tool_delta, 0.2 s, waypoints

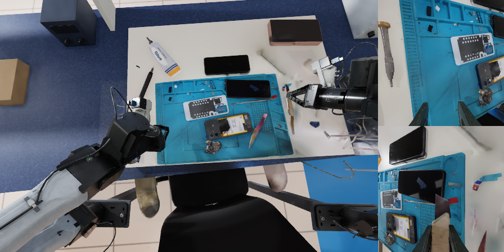R 336 535 218, -53 76 38, 84 54 9, 22. L -91 528 102, 39 80 46, 91 -42 -5, 39. Camera 608, -1 98 22, 100 1 0

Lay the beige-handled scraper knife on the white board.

R495445492530499513478 L507535503474496487508
